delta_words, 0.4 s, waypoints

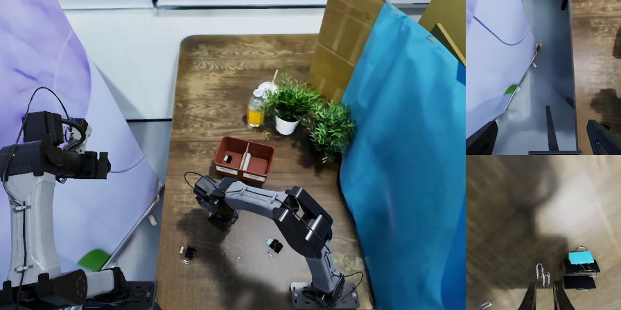R -14 939 333, -1 100 0, 59 1 80, 19. L -371 653 385, 0 89 46, 100 0 0, 92. Camera 965, 1 84 55, 100 -1 0

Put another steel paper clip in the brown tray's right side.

R left 10 up 47 near 50 cw 34 tipleft 4 close 1 L right 0 tipaway 0 open 1
